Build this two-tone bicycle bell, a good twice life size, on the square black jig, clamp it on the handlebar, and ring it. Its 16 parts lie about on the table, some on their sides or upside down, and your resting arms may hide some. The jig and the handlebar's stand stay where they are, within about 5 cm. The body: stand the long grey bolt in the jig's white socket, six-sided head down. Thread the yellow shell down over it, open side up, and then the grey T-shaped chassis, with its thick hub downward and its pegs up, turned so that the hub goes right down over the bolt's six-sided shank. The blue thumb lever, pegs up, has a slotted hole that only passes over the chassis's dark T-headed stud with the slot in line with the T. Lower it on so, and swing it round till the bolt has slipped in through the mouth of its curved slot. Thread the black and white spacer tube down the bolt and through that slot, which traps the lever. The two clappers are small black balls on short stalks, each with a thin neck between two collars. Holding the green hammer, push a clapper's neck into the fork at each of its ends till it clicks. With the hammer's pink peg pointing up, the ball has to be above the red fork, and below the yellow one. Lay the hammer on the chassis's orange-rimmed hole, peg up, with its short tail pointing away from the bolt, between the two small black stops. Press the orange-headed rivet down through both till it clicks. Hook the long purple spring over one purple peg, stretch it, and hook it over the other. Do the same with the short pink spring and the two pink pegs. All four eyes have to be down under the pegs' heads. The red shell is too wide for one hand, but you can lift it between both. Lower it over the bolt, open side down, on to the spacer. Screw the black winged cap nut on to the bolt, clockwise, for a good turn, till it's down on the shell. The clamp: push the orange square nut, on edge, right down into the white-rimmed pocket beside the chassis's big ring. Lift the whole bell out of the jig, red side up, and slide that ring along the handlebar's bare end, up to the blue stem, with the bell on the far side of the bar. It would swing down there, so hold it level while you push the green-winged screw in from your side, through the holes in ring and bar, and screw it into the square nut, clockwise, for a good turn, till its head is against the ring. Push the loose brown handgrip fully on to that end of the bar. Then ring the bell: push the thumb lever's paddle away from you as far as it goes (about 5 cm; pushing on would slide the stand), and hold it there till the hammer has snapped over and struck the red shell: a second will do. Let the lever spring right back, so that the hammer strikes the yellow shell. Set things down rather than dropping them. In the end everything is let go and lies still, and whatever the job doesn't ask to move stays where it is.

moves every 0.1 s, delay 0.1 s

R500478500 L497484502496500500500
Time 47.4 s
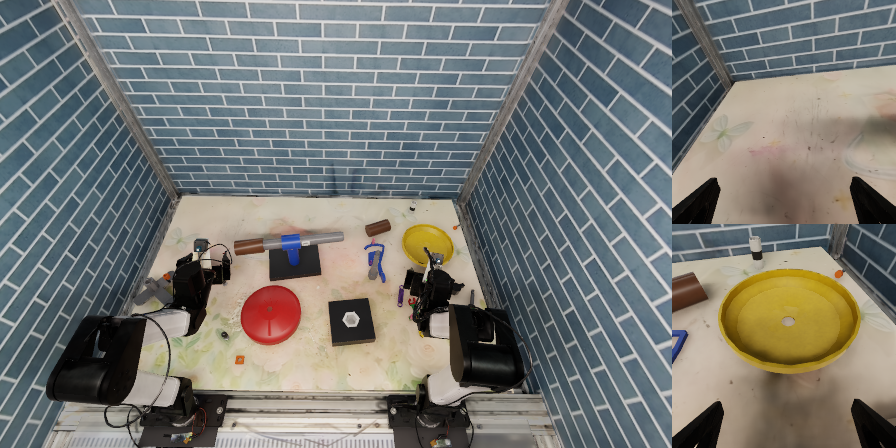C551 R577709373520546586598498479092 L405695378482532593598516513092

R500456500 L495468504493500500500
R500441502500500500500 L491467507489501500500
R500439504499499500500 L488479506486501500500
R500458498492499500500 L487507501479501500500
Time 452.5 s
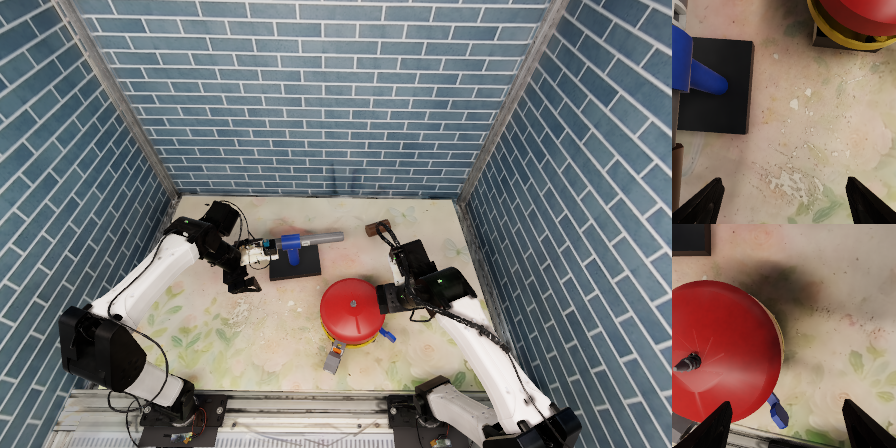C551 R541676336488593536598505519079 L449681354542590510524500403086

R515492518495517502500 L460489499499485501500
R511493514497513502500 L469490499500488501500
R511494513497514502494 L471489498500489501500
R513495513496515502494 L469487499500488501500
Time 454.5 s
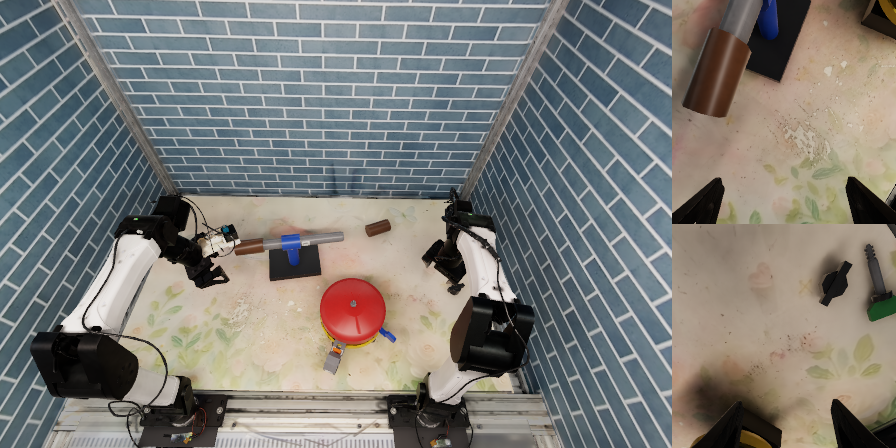C551 R578687360503599510570505429061 L426675355535591521551500414086

R529517511498518502500
R532522511497519502500
R531524509497518502500
R531525509498518502500
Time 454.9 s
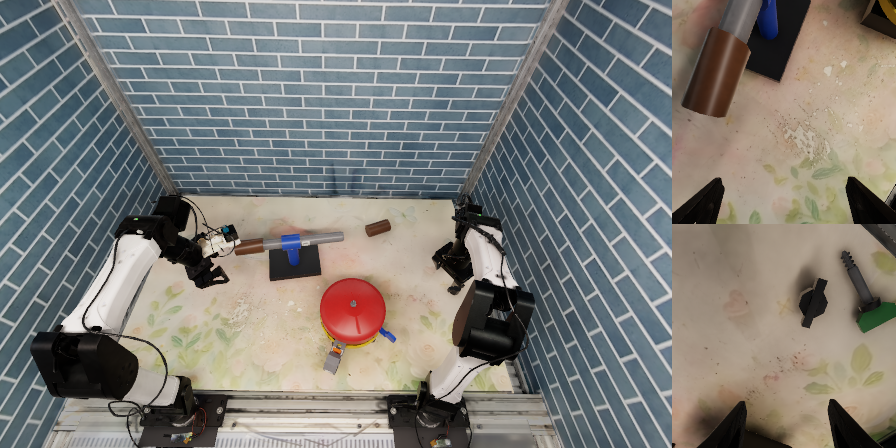C551 R586694362503600506557503418058 L426675355535591521551500414086

R523518507499514501500
R519515507499512501500
R517514505499511501500
R517515504498510501500
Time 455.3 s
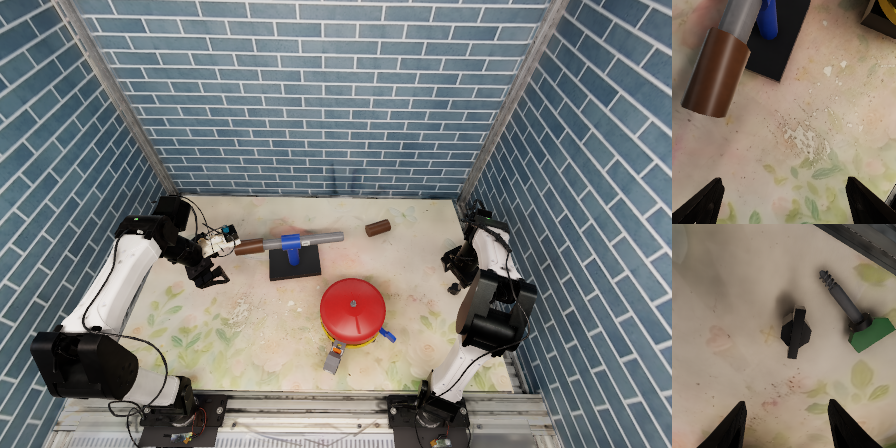C551 R593700363503600503546502411058 L426675355535591521551500414086

R517514504498509501500
R516511503499509501500
R513509504499508501500
R512508504500507501500
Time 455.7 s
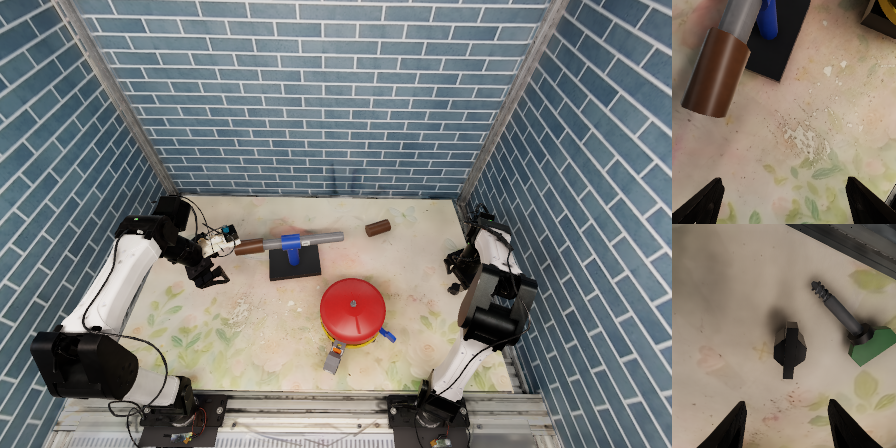C551 R597704363502600501539500408058 L426675355535591521551500414086

R511508503499506501500
R511508503499506501500
R511508502499506501500
R509506502499505501500
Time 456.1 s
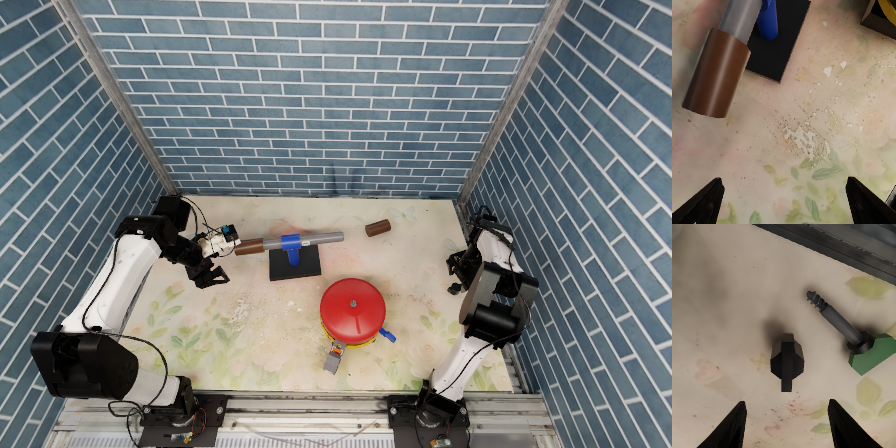C551 R599706363502600500536500407058 L427675355535591521551500414086

R507504502499504500500
R505502502499503501500
R505502502
R505502502
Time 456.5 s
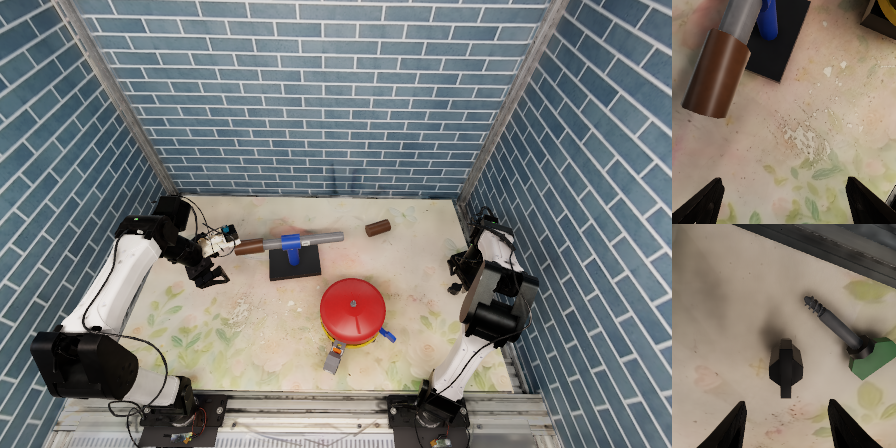C551 R599707363502600501534500406058 L427675355535591521551500414086

R505502501
R503502499
R501501498
R500500498
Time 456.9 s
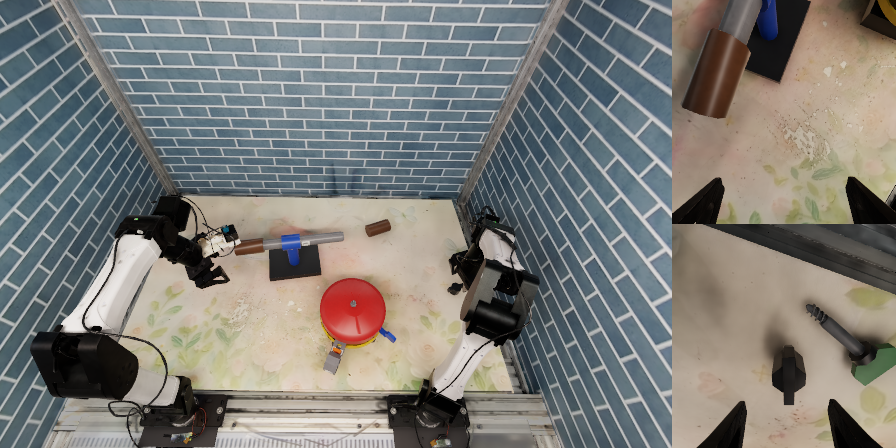C551 R601708364501600500533500405058 L427675355535591521551500414086

hold
hold
hold
hold
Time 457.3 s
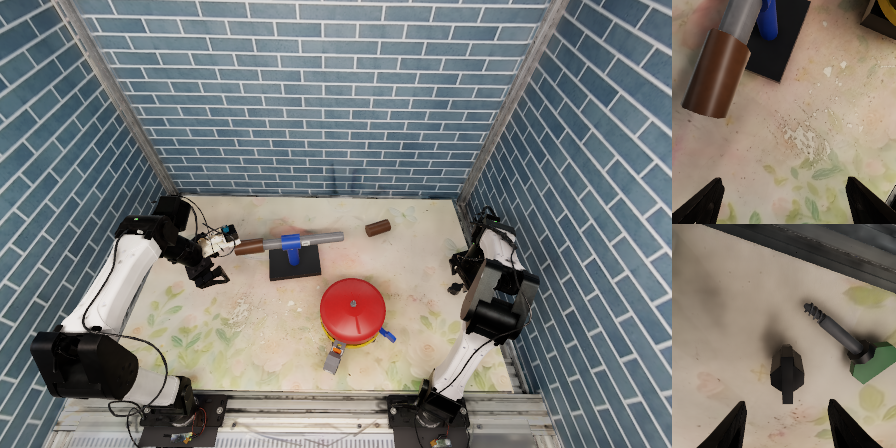C551 R601708364501600500532499405058 L427675355535591521551500414086

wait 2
R500514500
R499528499
R499533499
R499531499
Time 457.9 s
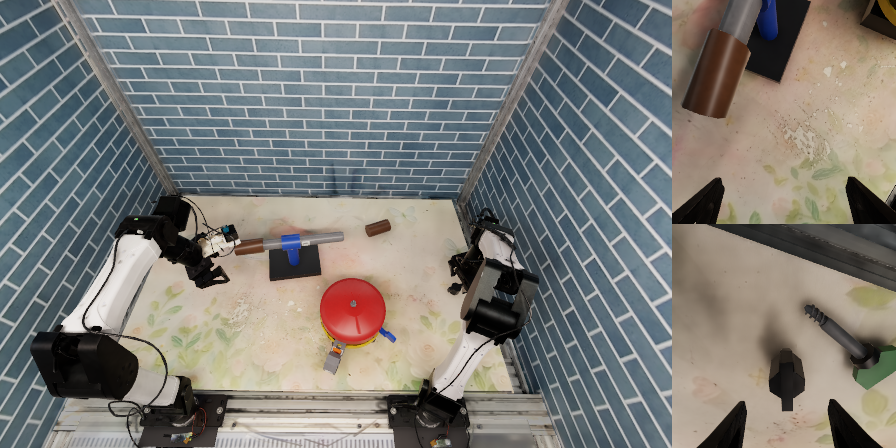C551 R600713363500600498532498405058 L427675355535591521551500414086

R501523503
R501517504504500499500
R501512503503500499500
R500509501
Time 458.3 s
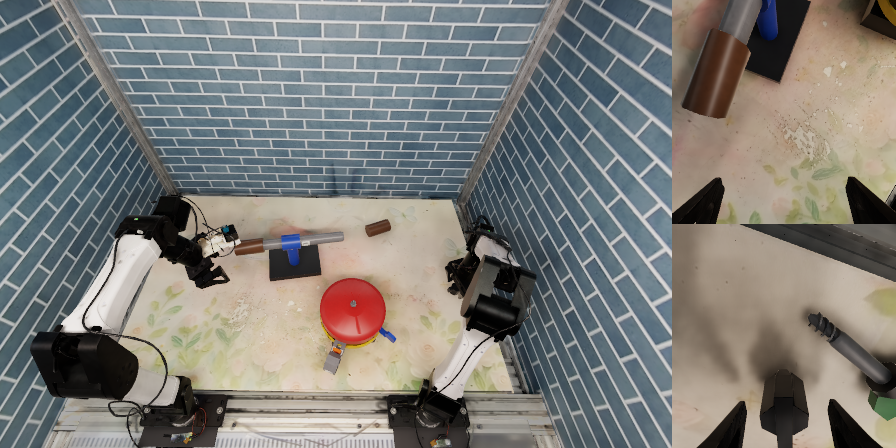C551 R600718363500600499532499405058 L427675355535591521551500414086

R500505501501500499460
R500505500501500500460
R499505499500500500462
R499505499500500500472
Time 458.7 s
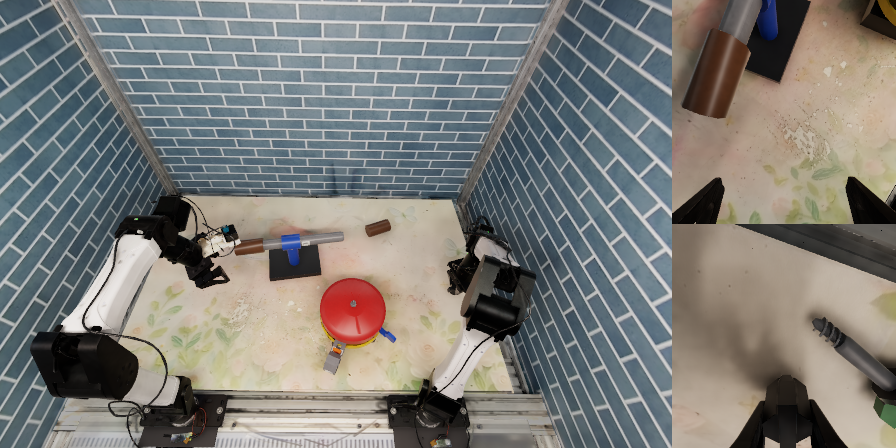C551 R601718364500600500532500405029 L427675355535591521551500414086

R499505498500500500472
R499505499500500500472
R499495499
R499486498
R499476498
R499467499
R500469501
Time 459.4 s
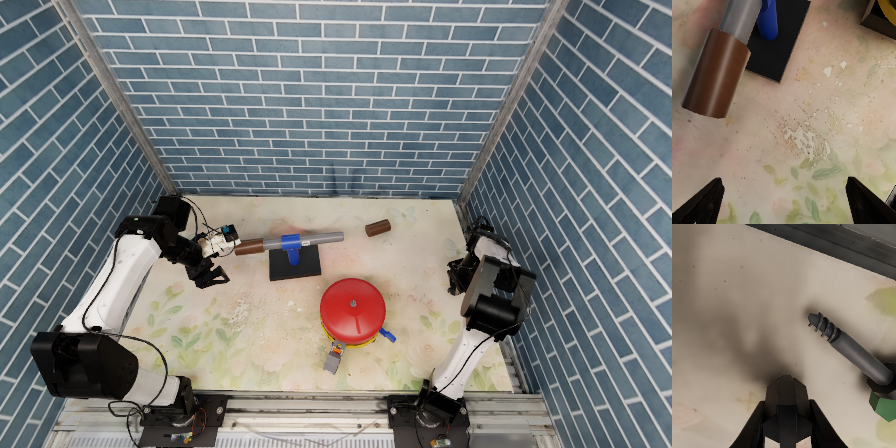C551 R600716363500600498532498405029 L427675355535591521551500414086

R500475500
R499482498
R499483498
R500483500503500498490
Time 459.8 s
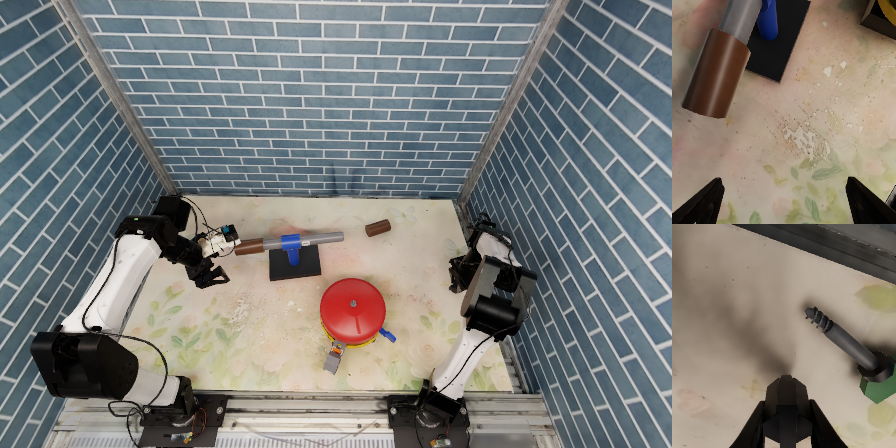C551 R600714363499600497532498405029 L427675355535591521551500414086

R501483501503500498490
R501485502503500498490
R501490502
R500496501
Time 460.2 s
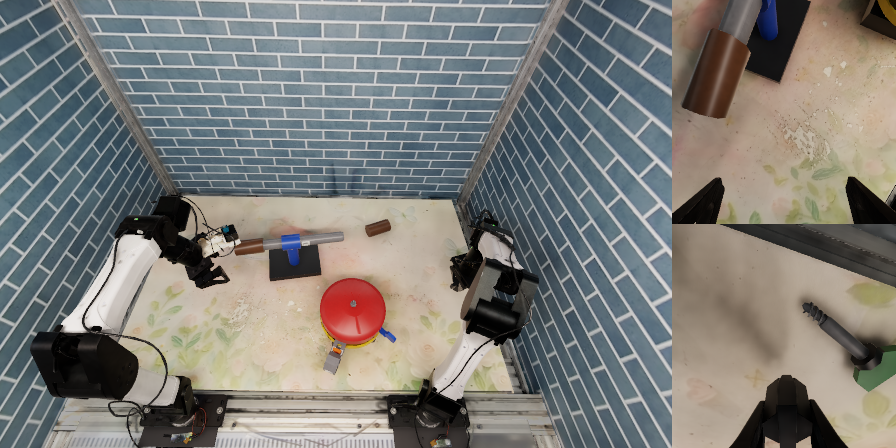C551 R600710363500600500532500405029 L427675355535591521551500414086

hold
hold
hold
R494493498500491500490
R488484495500483500490
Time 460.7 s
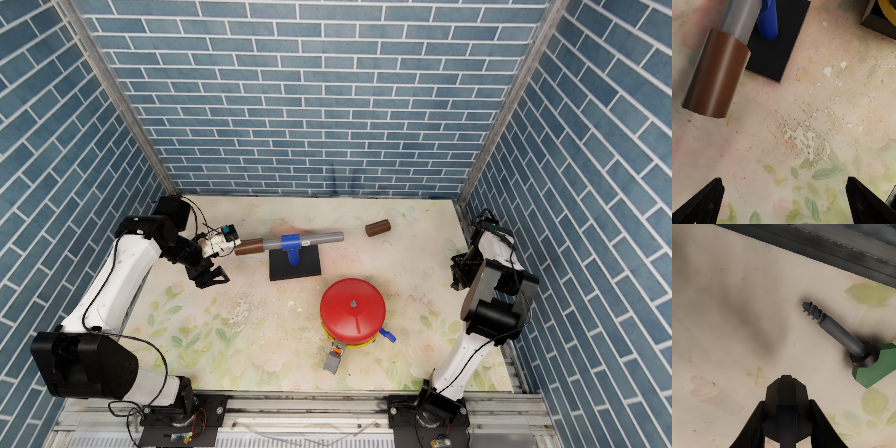C551 R600710363500600500532500405029 L427675355535591521551500414086

R482477493500476499490
R477473492500471499490
R475475492499469500490
R477479490498469500490
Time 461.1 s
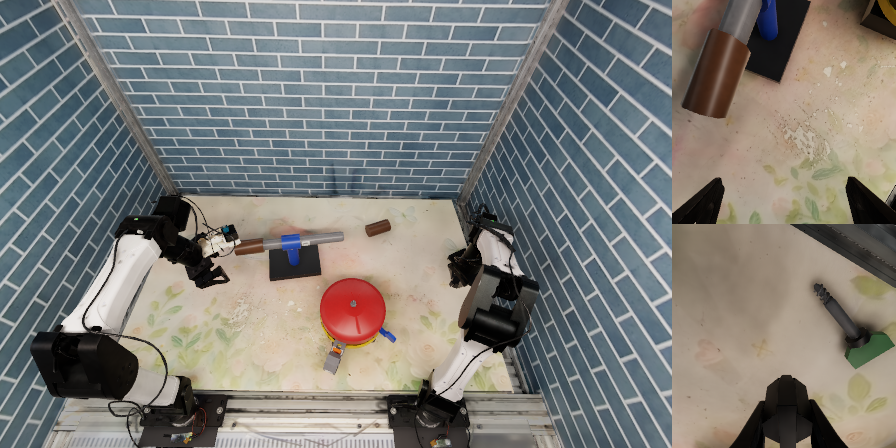C551 R595701362501600502552501415029 L427675355535591521551500414086

R478482490498469500490
R477482491498468500490
R477483491499468499490
R477484491499468499490
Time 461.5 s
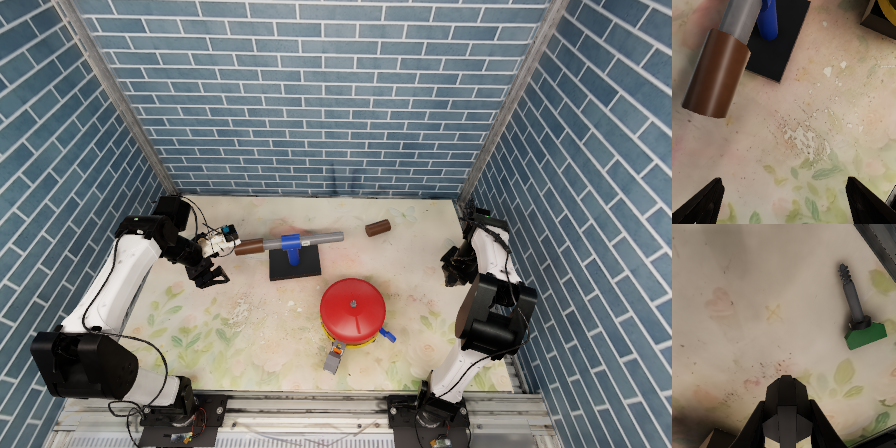C551 R589696360500600502572501430029 L427675355535591521551500414086

R478485491499468499490
R478486491498468499490
R478488491498468499490
R478488492498468499490
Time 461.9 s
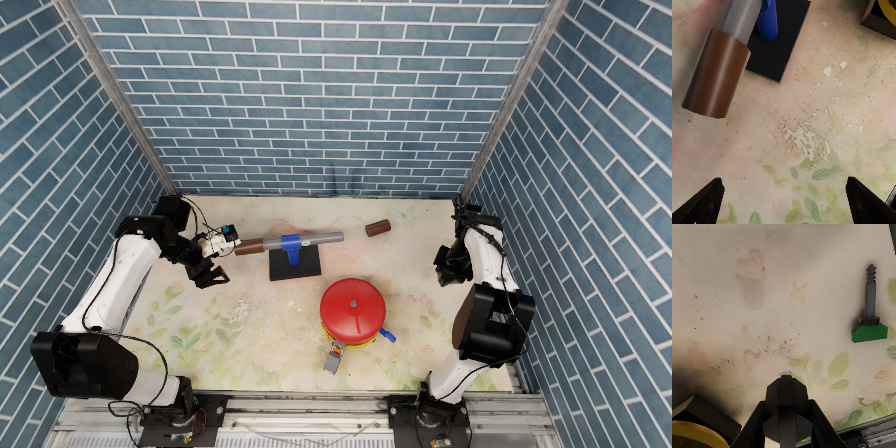C551 R581690357500600502590500457029 L427675355535591521551500414086

R478487492499468500490
R479487492499468500490
R479488492499468500490
R478488492499468500490
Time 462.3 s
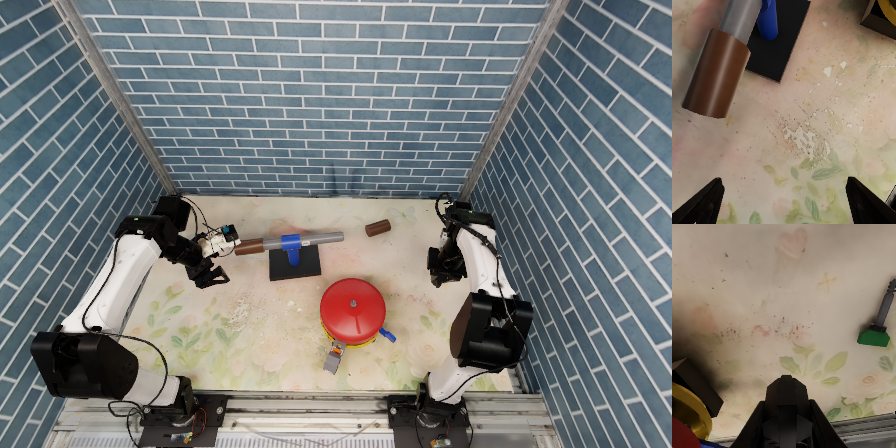C551 R574685355500600502599500485029 L427675355535591521551500414086

R477489493499468499490
R477489493499469499490
R478490492499469499490
R479490492499469500490
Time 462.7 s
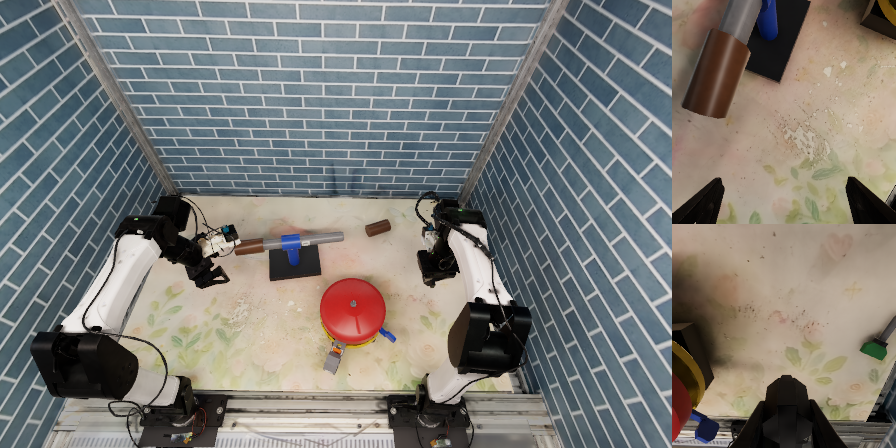C551 R568682353500600502599500511029 L427675355535591521551500414086

R479491492499469500490
R478491493499468500490
R477492492499468500490
R478492492499468500490
